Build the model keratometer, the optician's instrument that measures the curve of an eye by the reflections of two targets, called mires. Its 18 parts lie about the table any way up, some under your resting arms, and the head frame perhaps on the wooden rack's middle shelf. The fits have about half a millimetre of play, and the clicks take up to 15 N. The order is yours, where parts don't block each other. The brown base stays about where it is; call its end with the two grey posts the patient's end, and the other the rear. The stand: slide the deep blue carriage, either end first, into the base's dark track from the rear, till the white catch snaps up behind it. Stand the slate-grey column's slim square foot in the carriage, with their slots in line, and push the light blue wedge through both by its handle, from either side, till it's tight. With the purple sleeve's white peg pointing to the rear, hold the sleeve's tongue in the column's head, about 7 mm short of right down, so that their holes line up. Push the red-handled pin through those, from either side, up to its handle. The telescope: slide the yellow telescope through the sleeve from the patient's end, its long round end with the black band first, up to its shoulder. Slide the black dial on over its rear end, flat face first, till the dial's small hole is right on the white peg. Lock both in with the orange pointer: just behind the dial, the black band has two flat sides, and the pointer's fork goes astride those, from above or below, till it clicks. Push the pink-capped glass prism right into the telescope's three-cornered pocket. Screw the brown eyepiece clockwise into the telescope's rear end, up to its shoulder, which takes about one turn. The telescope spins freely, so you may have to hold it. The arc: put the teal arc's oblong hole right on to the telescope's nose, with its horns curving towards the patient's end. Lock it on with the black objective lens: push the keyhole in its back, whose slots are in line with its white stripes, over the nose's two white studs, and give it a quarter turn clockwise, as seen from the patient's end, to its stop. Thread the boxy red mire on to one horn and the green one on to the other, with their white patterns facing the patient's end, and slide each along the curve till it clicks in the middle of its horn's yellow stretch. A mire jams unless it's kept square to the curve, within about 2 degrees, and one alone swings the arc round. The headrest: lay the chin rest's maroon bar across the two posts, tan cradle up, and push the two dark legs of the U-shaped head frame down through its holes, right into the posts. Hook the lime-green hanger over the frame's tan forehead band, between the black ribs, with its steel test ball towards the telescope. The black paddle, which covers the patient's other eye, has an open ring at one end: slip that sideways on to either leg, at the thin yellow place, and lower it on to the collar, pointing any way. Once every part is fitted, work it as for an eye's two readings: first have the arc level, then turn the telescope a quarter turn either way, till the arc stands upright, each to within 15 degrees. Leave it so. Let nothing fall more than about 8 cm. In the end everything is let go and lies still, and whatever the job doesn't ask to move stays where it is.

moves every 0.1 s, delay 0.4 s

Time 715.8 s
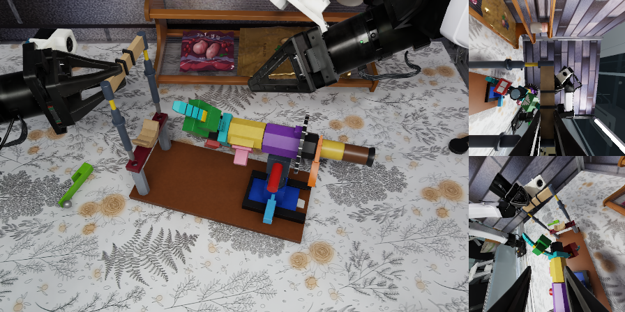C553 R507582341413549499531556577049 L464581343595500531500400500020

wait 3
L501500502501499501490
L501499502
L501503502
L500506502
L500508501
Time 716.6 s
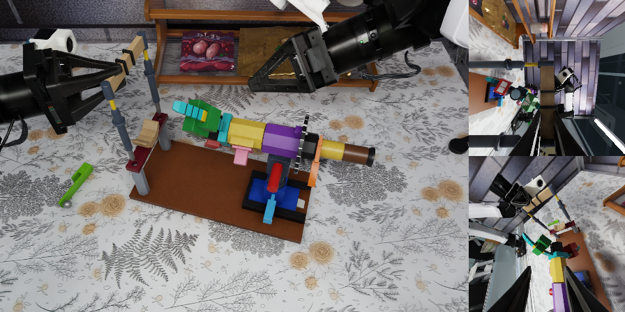C553 R507582341413549499531556577049 L464581343595500531500400500020

L500507500
L501503500
L501499500502500501490
hold
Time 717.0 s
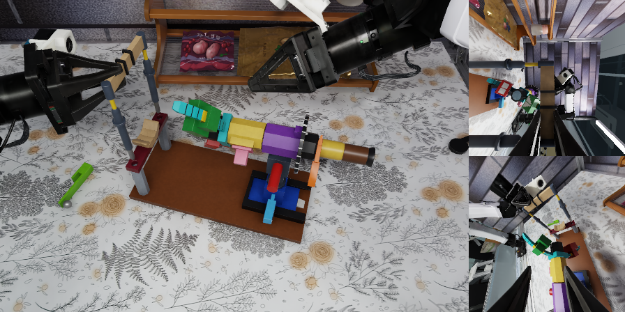C553 R507582341413549499531556577049 L464582344595500532500400500020

L501499500
hold
hold
hold
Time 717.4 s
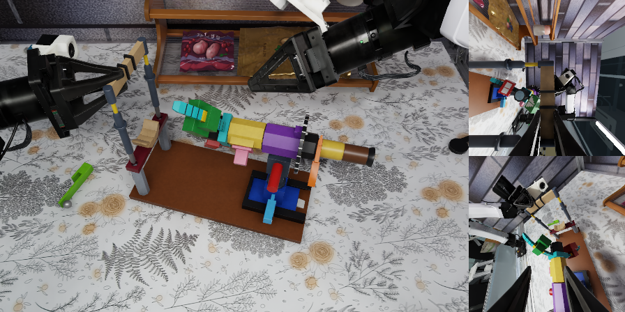C553 R507582341413549499531556577049 L463584344594501533500400501020

hold
hold
L500498500
L500499500
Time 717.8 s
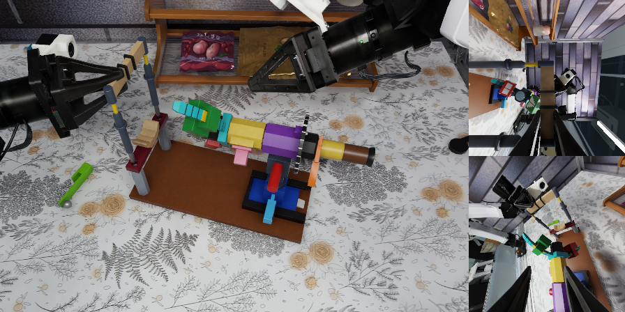C553 R507582341413549499531556577049 L463584344594501533501400500020

hold
hold
L500500500
L500501500
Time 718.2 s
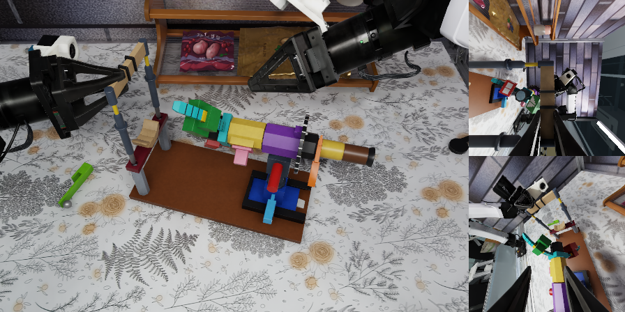C553 R507582341413549499531556577049 L464585344595501533501400501020

L499503500
L499505500500500499490
L499505500
L499506499
L499507499
L499507499
L499506499
L499507499
L499507499
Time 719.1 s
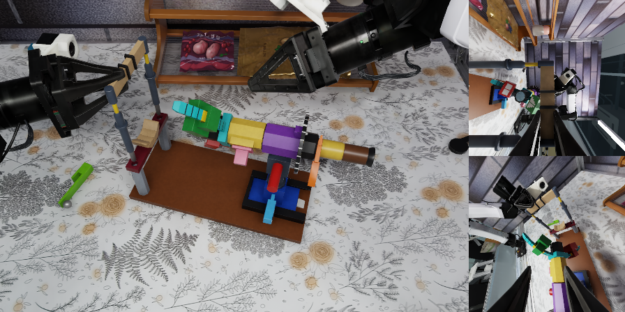C553 R507582341413549499531556577050 L464584344595500533501400499020

L500506499
L500506500497500500490
L500506500497500500490
L500506500497500500490
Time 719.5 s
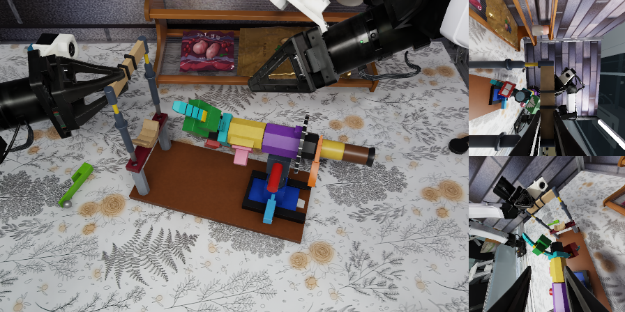C553 R507582341413549499531556577050 L464584344595500533500400498020

L500506500497500500490
L500506500497500500490
L500506500497500500490
L500506500497500500490
L500506500497500500490
L500506500497500500490
L500506500497500500490
L500499500499500500490
L500492500500500500490
L500492500499501500490
L501492499497501501490
L501491499
L501491498
L500485498504501500490
L500483498504501500490
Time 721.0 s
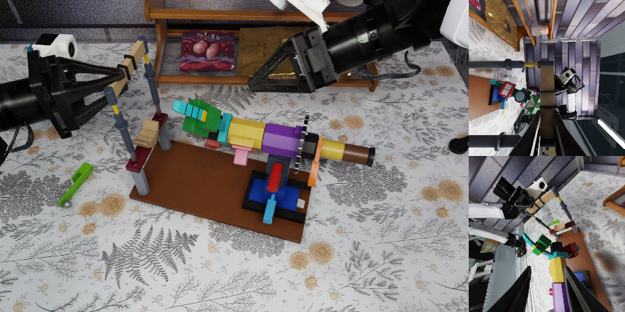C553 R507582341413549499531556577050 L464584343594499533500400498020

L501483498504501500490
L501483498504501500490
L501484498504501500490
L500486499505501500490
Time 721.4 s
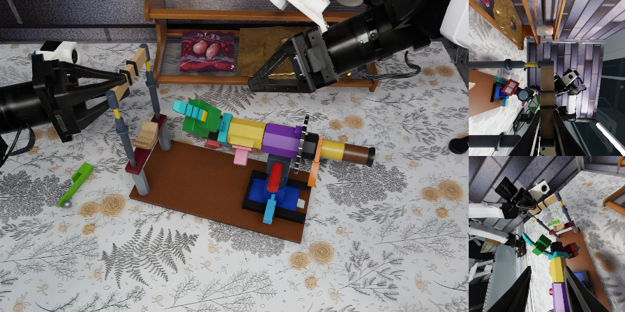C553 R507582341413549499531556577050 L464587344594502533501400504020

L500487500506501500490
L500490500506501500490
L500493500505500500490
L500495500505500500490
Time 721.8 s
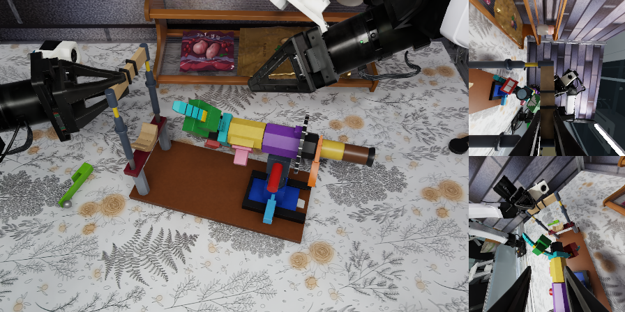C553 R507582341413549499531556577050 L464585343594503533501400506020

L500496500504500500490
L500498500
hold
hold
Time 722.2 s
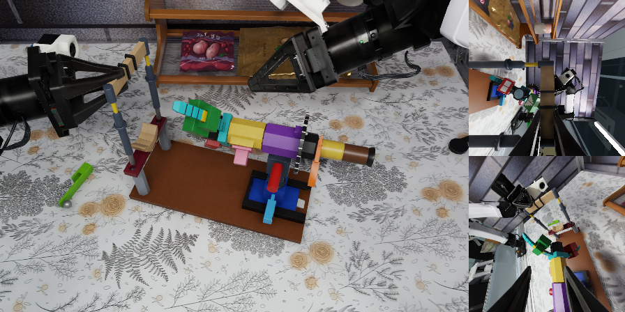C553 R507582341413549499531556577050 L464583343595502532501400504020

hold
hold
L500502501
L500502501
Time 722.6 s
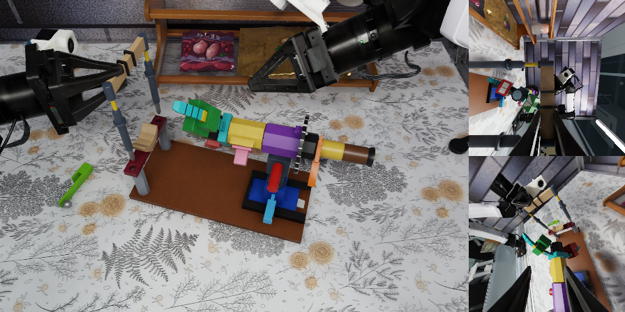C553 R507582341413549499531556577050 L464582343595501532501400500020

L500502501
L500502501
L500502501
L500502501
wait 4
L500504501
L500506501
L500506501
L500506501
L499505500
L499505500
L500505500
L500505499
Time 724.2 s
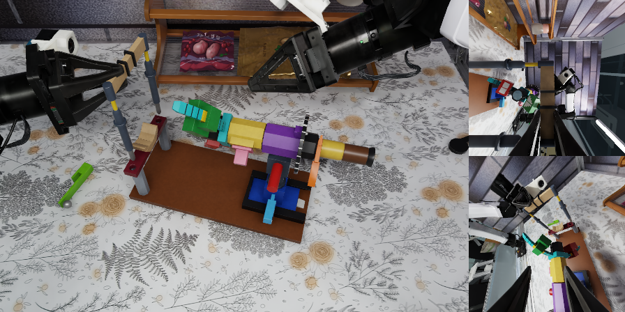C553 R507582341413549499531556577050 L464583343595501532501400500020

L500505499
L500505499
L500504499
L500502500
L500502500
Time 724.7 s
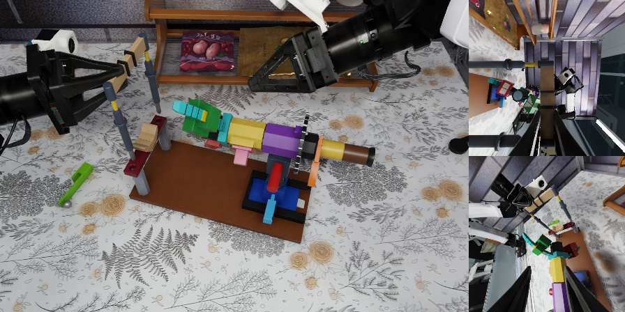C553 R507582341413549499531556577050 L464583344595500532501400500020

hold
hold
L500502501
L500502501
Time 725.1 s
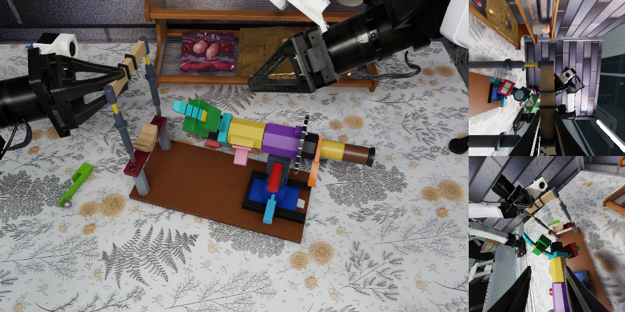C553 R507582341413549499531556577050 L464584343595501532501400500020

L500503500
L499504500
L499505500499499500490
L499506500
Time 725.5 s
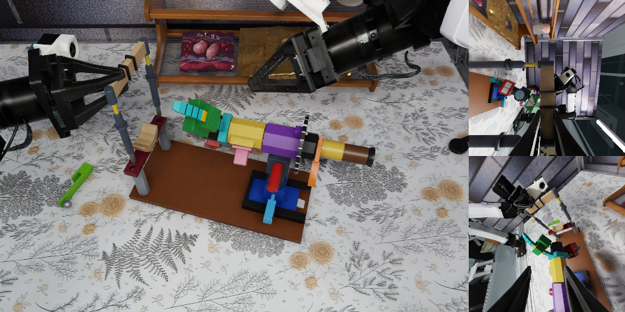C553 R507582341413549499531556577050 L464584343595501532501400500020

L500506500
L500506500
L500506500
L500506500
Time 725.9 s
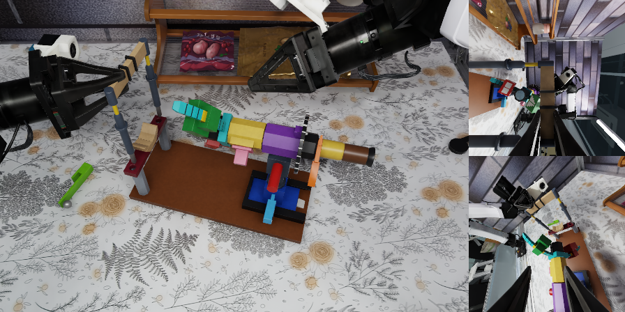C553 R507582341413549499531556577050 L464584343595500532500400500020

L500506500
L500506500
L500506501
L500505501
L499505501
L499505501
L500505501
L500505500
L500505500
L500505501
L500505500
L499505501
L499505501
L500498500499500500490
L501491500500500500490
L500491500
L500491501499500500490
L500491500
L501491499
L500490498
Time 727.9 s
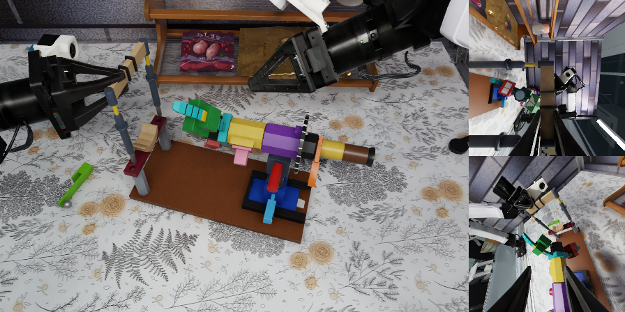C553 R507582341413549499531556577050 L464584343595500532500400499020

L501490498
L500491499
L501491499
L500492499
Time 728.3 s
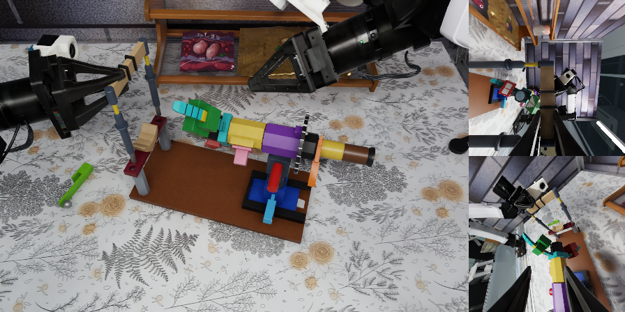C553 R507582341413549499531556577050 L464584344594501533500400500020

L501492498
L501493498
L501493498
L500493499
